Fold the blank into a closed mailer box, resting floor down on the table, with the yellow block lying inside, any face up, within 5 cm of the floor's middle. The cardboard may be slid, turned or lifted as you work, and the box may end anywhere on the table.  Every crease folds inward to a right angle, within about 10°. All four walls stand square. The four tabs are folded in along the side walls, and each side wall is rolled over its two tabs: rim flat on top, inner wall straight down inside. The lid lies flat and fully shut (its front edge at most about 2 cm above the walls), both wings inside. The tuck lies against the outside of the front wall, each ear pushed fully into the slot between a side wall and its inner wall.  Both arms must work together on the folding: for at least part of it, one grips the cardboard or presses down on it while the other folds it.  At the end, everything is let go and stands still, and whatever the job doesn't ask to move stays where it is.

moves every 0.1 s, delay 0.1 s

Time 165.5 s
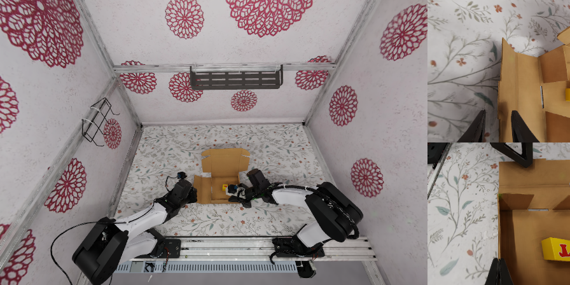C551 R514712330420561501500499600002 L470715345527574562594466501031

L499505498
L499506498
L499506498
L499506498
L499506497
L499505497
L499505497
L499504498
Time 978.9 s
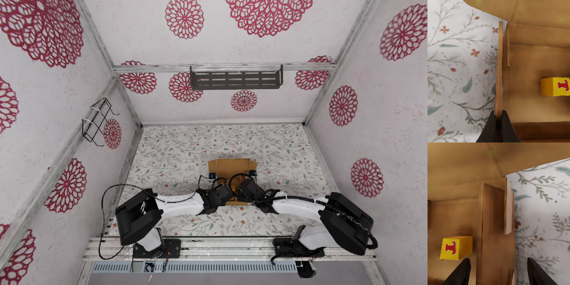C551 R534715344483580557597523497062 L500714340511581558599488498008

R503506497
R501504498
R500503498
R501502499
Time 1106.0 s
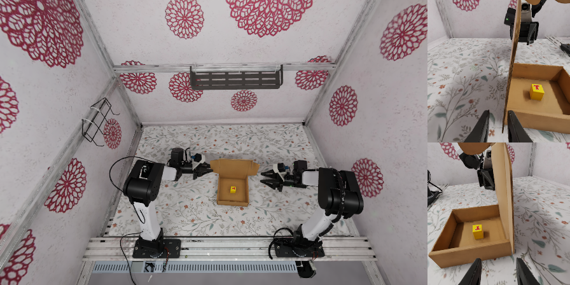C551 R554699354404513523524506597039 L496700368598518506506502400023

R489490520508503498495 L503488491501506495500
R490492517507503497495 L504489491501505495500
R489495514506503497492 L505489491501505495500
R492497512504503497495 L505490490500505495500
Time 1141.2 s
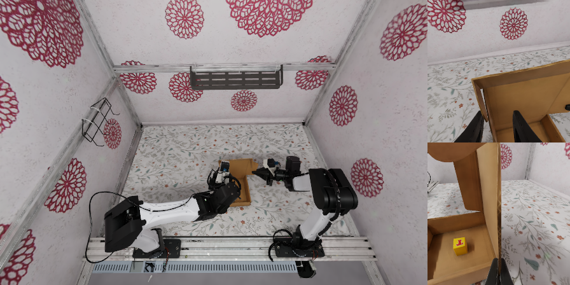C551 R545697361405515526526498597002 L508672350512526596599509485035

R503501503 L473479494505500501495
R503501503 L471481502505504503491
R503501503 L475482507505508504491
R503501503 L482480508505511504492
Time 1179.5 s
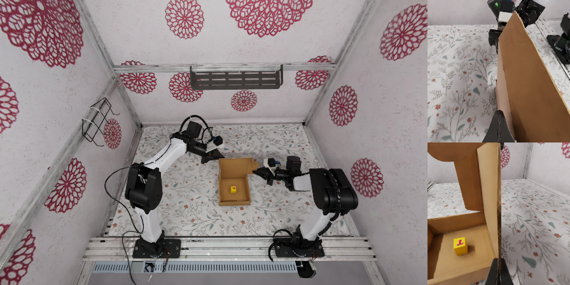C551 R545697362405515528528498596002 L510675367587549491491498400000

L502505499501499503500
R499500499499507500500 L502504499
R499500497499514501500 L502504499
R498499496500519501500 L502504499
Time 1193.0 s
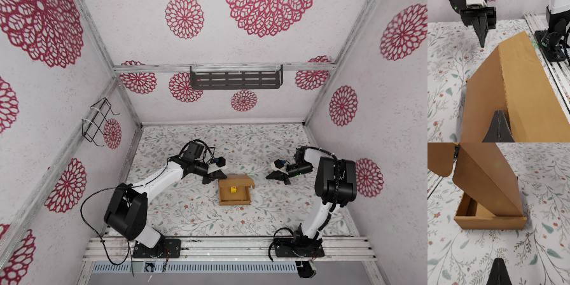C551 R561698352411546497497500600000 L511681344586550492491500400000

L500523486
L500524487
L500525488
L500525488
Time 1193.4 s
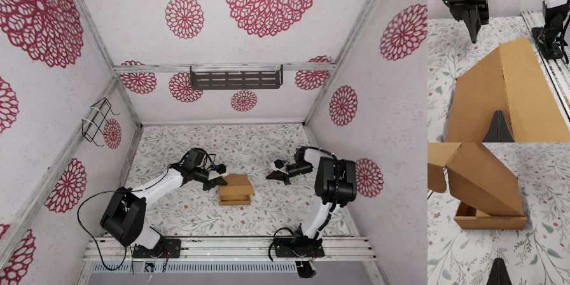C551 R561698352411546497497500600000 L512686339586550492491500400000

L500526489
L500526490
L500526491
L500526492
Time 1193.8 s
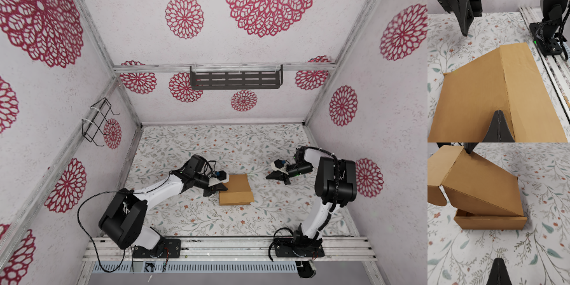C551 R561698352411546497497500600000 L512692334586551492491499400000

L500526493
L500526495
L499525496
L499525497
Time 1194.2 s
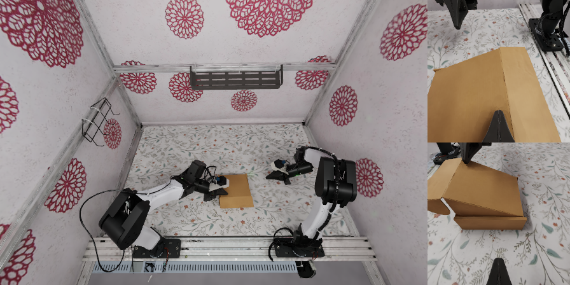C551 R561698352411546497497499600000 L512696332586550493491501400000

L499522498498499502500
L499523498497499503500
L498524498497499503500
L497526496497499503500
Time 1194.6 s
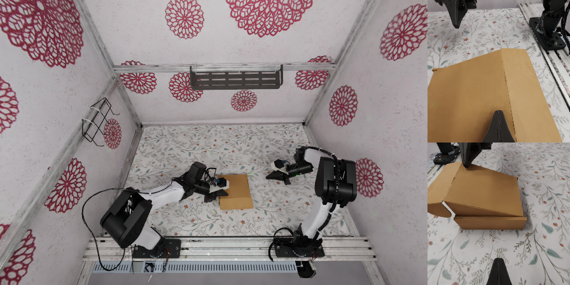C551 R561698352411546497497499600000 L513698332587549493491502400000

L497527495497499503500
L497527495497499503500
L497523496497498503500
L497520497497498503500
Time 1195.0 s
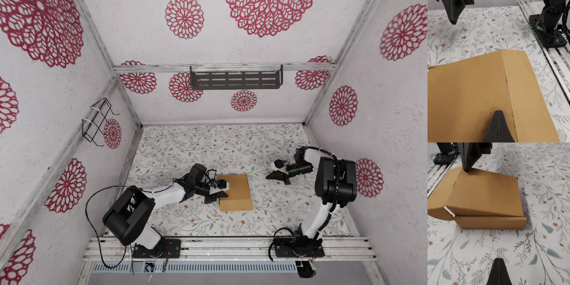C551 R561698352411546497497499600000 L513701331587549493491502400000

L497518498497498503500
L497517498497499503500
L496517497496499503500
L496518497496499503500
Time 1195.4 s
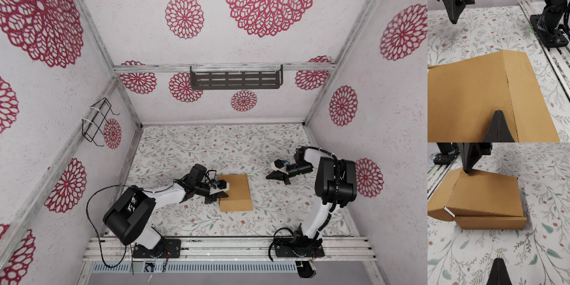C551 R561698352411546497497499600000 L513702331587549494491503400000

L496517497496499503500
L496517497496499503500
L496517497496499503500
L496517497496499503500
L496517497496499503500
L496515497497499503500
L497510498498499502500
L499504500
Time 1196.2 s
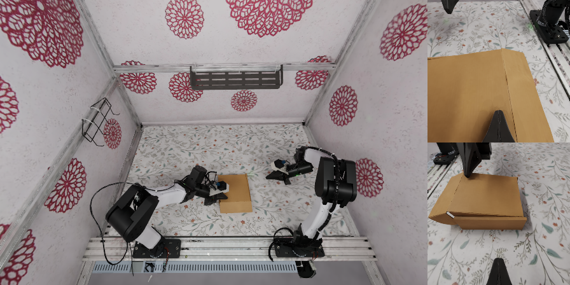C551 R561698352411546497497499600000 L512705330586551492491499400000

L499502501
L499502501
L499502500
L499502500
L499502500
L499502501
L499502501
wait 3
R496505513498497497500 L500497500
R491510526497495494500 L501492500
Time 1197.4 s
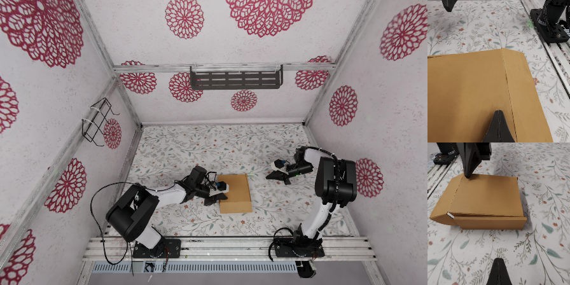C551 R561698353411546497497500600000 L512706330586551493492499400000

R492511527497495494500 L502492500
R489519529494494493500 L502487500
R489523530493493491500 L504481501
R491521527494494492500 L505480502
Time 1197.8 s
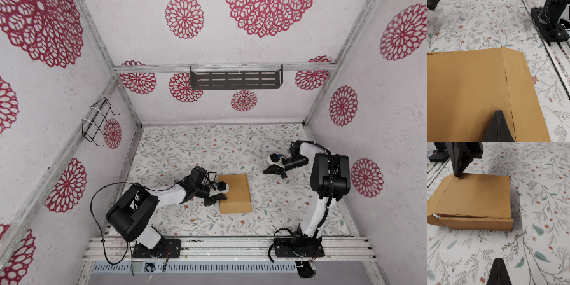C551 R559699362413549494493501600000 L512706330585552492493498400000

R490521527494493491500 L510481500504498503500
R490522527492493490500 L513485496506495507500
R492520524493494491500 L512487496505495507500
R483522510492494492500 L512488499506493509500
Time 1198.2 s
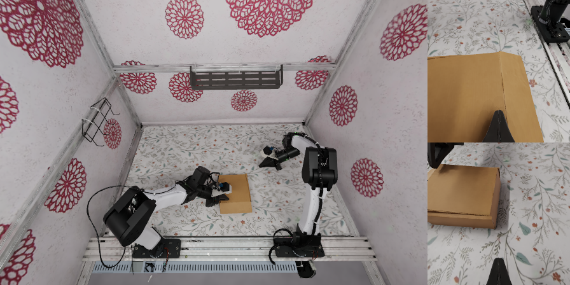C551 R556702373417555487488504599000 L514704328583556494493500400000

R475522495491494492500 L513489502507490511500
R468522494492493492500 L515489500509488513500
R464524496494493492500 L516488497509488514500
R465526499495493492500 L514488500510486514500
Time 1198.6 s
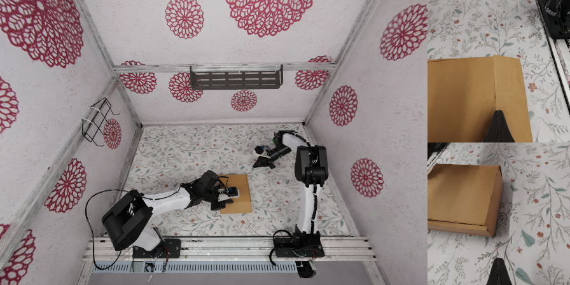C551 R547705372421557478482512598000 L519704325576565502498505400000

R467528502496494493500 L513489503510485514500
R477524503498496494500 L512490503510485515500
R486521502500498495500 L511492502509485515500
R493517500501499496500 L510495502508485516500
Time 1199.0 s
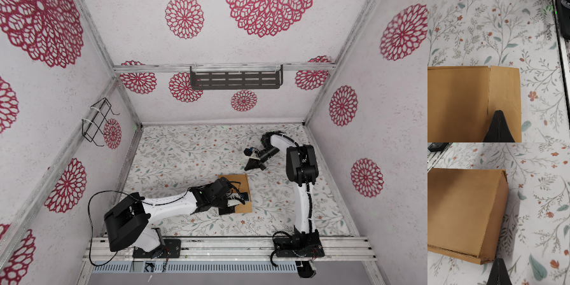C551 R537709370425559470476518595000 L525702322566574515505515401000

R496516499501499497500 L508498501508485517500
R497514500502499497500 L508498500508485517500
R498511502503499498500 L508497500509485517500
R498509504503499498500 L505500501507487513500
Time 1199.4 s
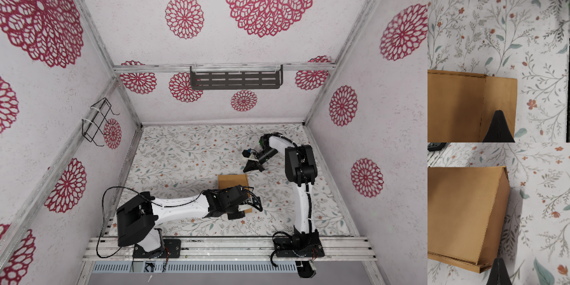C551 R537711369426559470478521595000 L530702319552581526512523403000

R498507504504498498500 L502502503505490508500
R498506504504498498500 L499504504503493505500
R498506504504498498500 L500500504502495503500
R498506504504498498500 L504498503502497501500
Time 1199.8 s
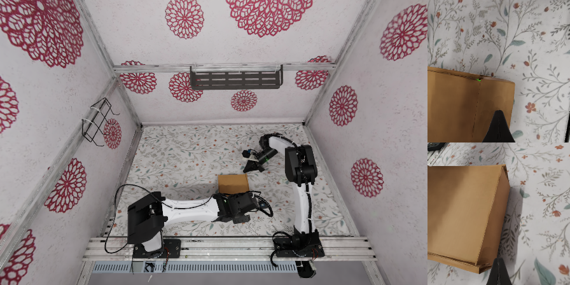C551 R537712369426559470478521595000 L532704318543585532516528405000

R498506504504498498500 L507496502502498500500
R498506504504498498500 L509497501
R498505503503498499500 L511497500
R498504502 L510495501
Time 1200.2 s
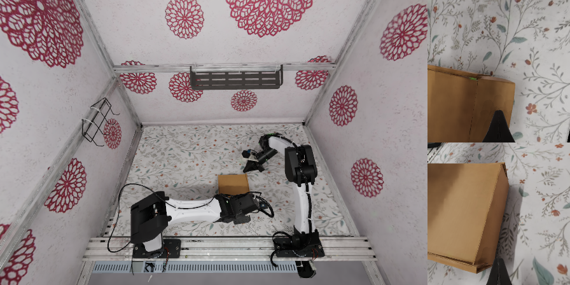C551 R537713370426561470477520595000 L532706318540585533516529406000

R499503502 L510492502502499498500
R500503502 L509490503502499497500
R500503502 L508489504502499497500
R500503502 L507490503502499497500
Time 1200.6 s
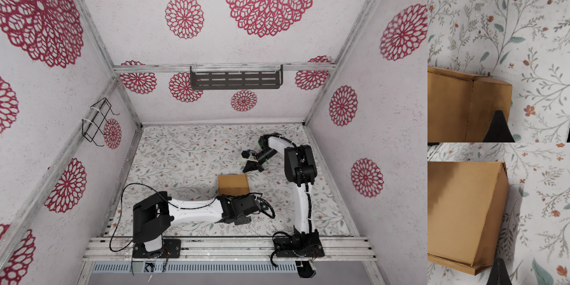C551 R536713370427561470477519595000 L533707318540586533516529406000

R500502502 L507491503502499497500
R500502502 L507491503502499498500
R500502502 L506491503502499498500
R500502502 L506491503502499498500
R499502502 L506491503502499498500
R500502501 L506491503502499498500
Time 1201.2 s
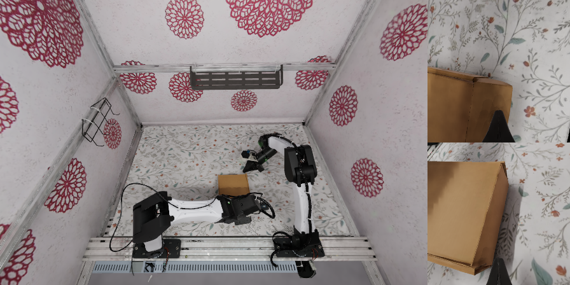C551 R536713370427561470477518596000 L533707318540585533516529406000

R500503500 L506491503502499498500
R500504499 L506491503502499498500
R500504499 L506492503
R500503500 L503495501
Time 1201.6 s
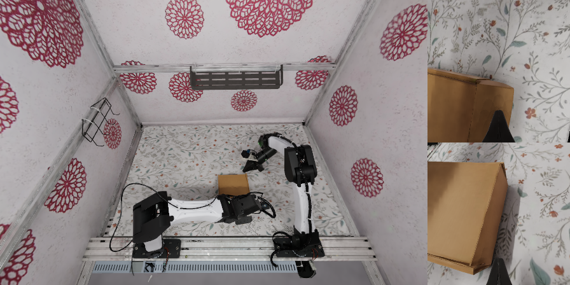C551 R536712370427561471477518596000 L534706318541585534517529406000

R500503499
R500503499
R500504499
R500504499
R500504499
R500503497 L499506500
R500503495 L499512500
R500503492 L499518500
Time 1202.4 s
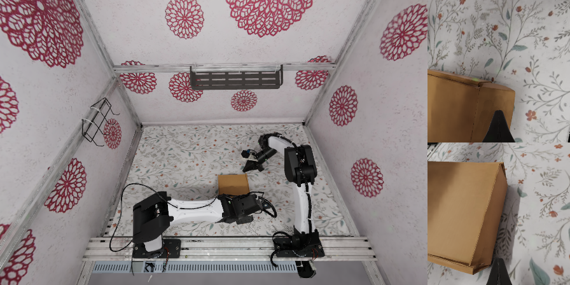C551 R536713370427561471477518596000 L535705319542584535518530406000

R499502490 L498523500
R499500491 L496523500
R499496494 L497521500
R499494495 L498517501
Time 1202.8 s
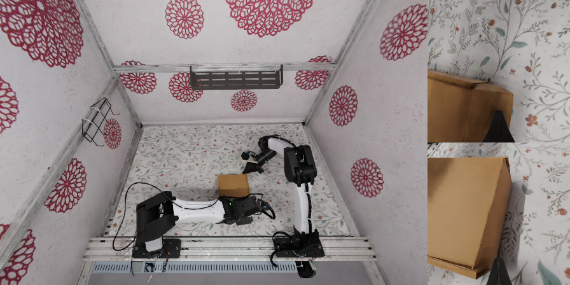C551 R536715368427561469477520595000 L535710319541584535518530406000

R500493495 L498517501
R500492496 L497516502
R499491498 L497516502
R499491498 L497514503
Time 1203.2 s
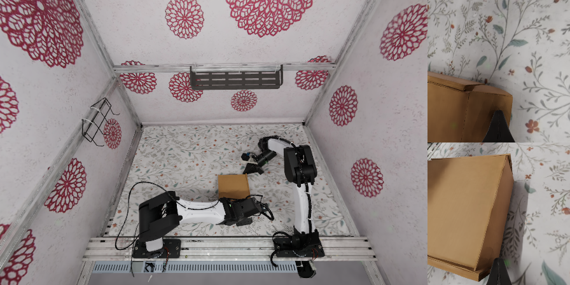C551 R536716368427561469477520595000 L535713319542584535518530406000

R499491498 L496514504
R499491498 L495513504
R499491498 L495514504
R499491498 L495513505
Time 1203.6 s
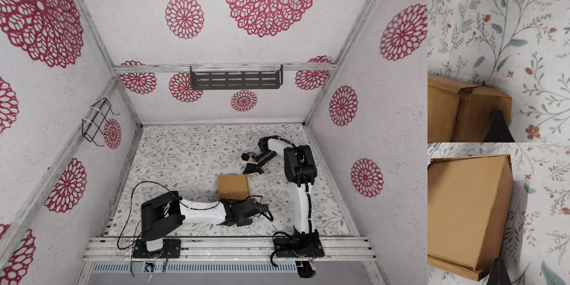C551 R536716368427561469477520595000 L536715319543584535518530406000

R499491498 L494513506
R499491498 L493513507
R499492498 L493513508
R500495499 L493513508
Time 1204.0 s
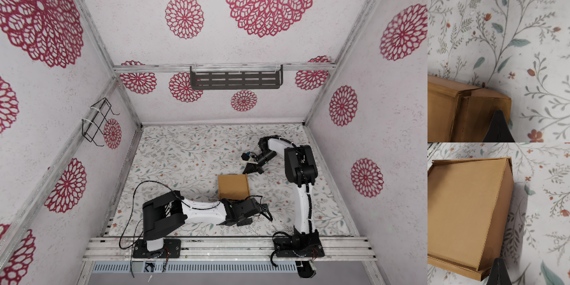C551 R536714367427561470476519595000 L536717320543583535518530406000

L493512507
L493511507
L493511506
L493511506
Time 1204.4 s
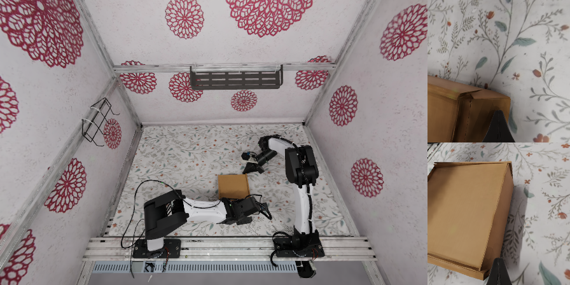C551 R536713367427562470476518596000 L536718321543583535519530407000

L493511506
L493510505
L493509504
L493509503
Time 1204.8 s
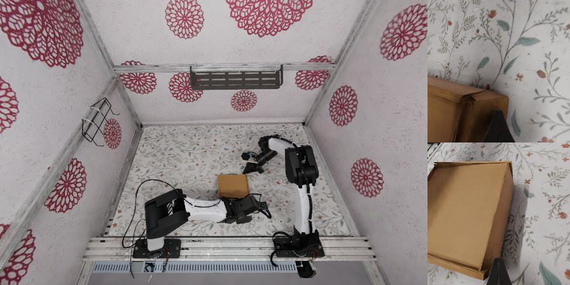C551 R536713367427562470476518596000 L536718322543583535519530407000

L493508502
L493509502
L493509502
L493508503
L493508502
L493509502
L493509502
L493508502
L493508502
L493509502
L493509503
L493509502
R500500499 L495506502
R500500498 L496503503
L496503503
L498501502
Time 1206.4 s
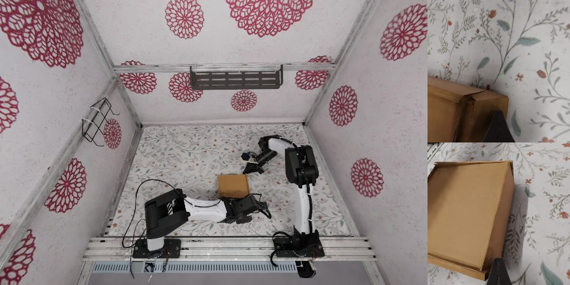C551 R536713367427561470476518595000 L536718322543583535518530407000

L499498502
L500497503
R499498500 L499499503
L497501503
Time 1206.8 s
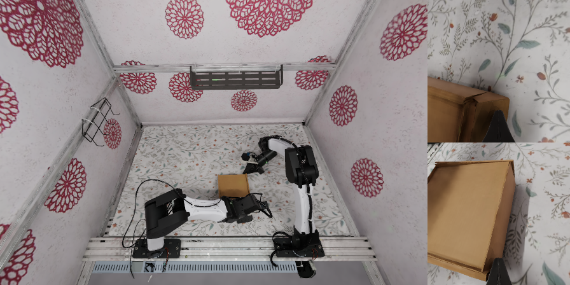C551 R536713367427561470476519595000 L537717323543583535518530407000

R500498499 L496503504
L496503504
R499498500 L497503505
R499497502 L497503506
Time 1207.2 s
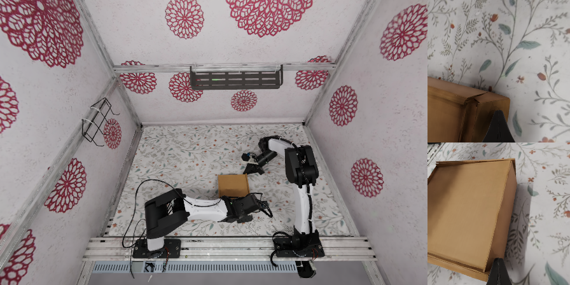C551 R536714366427561469476520595000 L537717323543583535518530407000

R499497502 L497503506
R499497502 L497502506
R499497502 L497502505
R499497502 L497502505
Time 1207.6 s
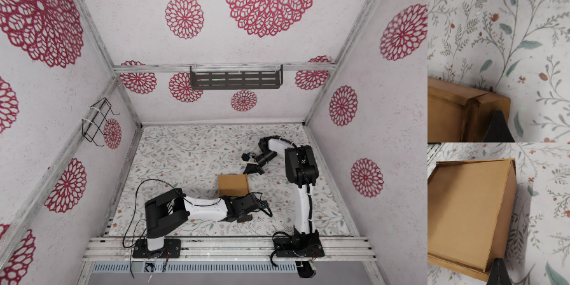C551 R536714366427561469476520595000 L537717323543583535518530406000

R499497502 L497502505
R499497502 L497502505
R499497502 L497502505
R499497502 L497502504
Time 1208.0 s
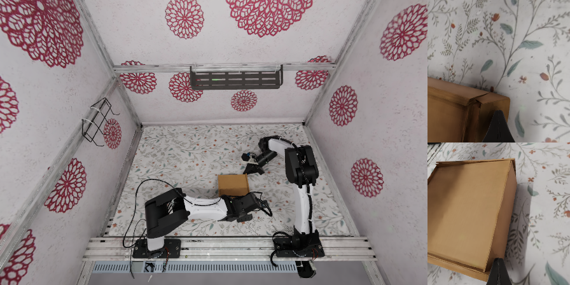C551 R536714366427561469476520595000 L537717324543584535518530406000

R499498501 L498502502
L498502501
L498502501
L498502501
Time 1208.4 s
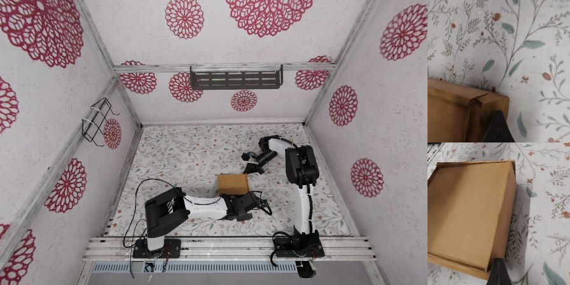C551 R536713366427561470476519595000 L537717324542584534517530406000

L498502501
L498502501
L498502501
L498502501
L498502500
L498501500
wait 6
L499500501
L499500502
L499499503
L499499503
L500498504
L500498505
L500497505
L500497506
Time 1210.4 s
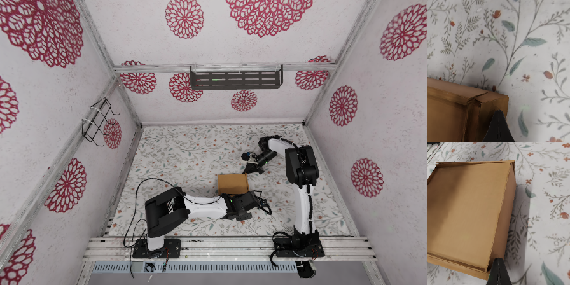C551 R536713367427561471476518596000 L536717325542584534517529406000

L501496506
L501496507
L501496506
L501497506
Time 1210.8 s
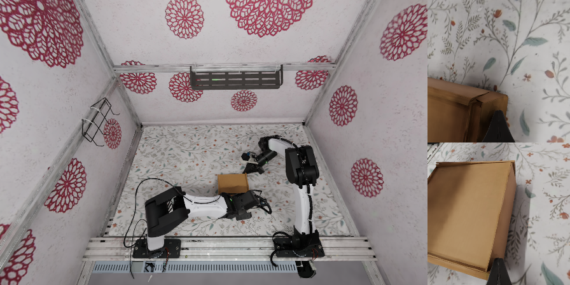C551 R536713367427561471476518596000 L536717325542585533516529406000

L502497505
L502497505
L502497505
L502497505
L502497505
L502497504
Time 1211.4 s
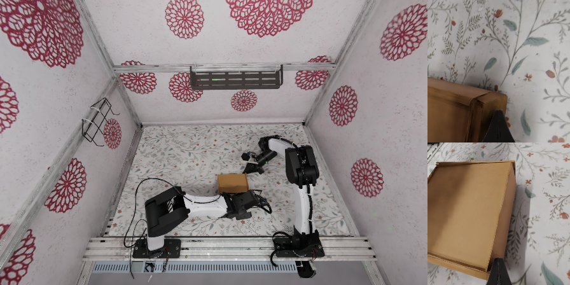C551 R536713367427561471476518596000 L536717326541585533516529406000

L501498503
L502498500
L502498499
L502498499
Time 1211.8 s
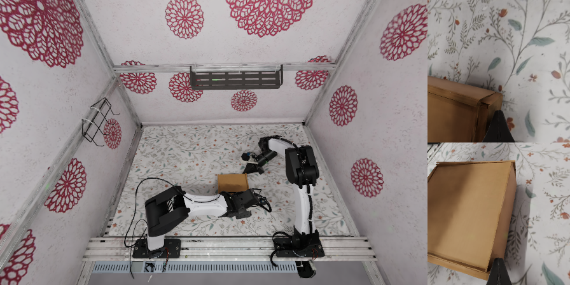C551 R536713367427561470476518596000 L536717327541585534517529406000

L502498499
L502498499
L503498499
L502498499
L502498499
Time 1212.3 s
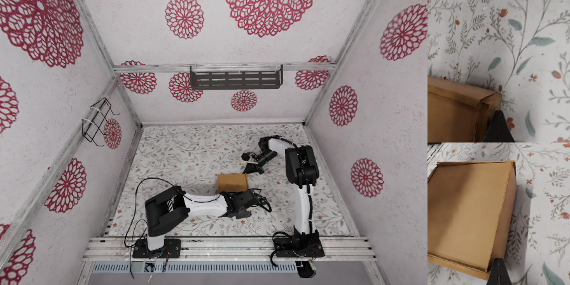C551 R536713367427561470476518595000 L536717327541585534517529406000

L503498499
L503498499
L503498499
R500500502 L502498497
R500499503 L502498494
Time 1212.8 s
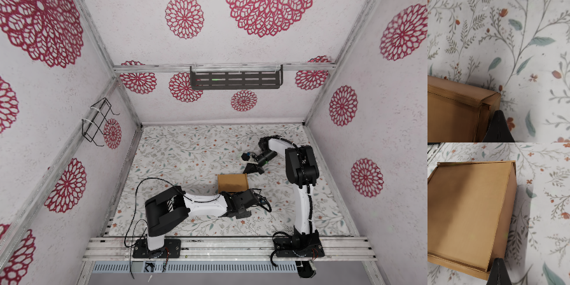C551 R536713366427561470476518595000 L536717327541585534517529406000

R500499504 L501499492
R499499506 L501499489501502499500
R499499507503503499500 L500497490497504499500
R499501508506506500500 L499496491492505499500
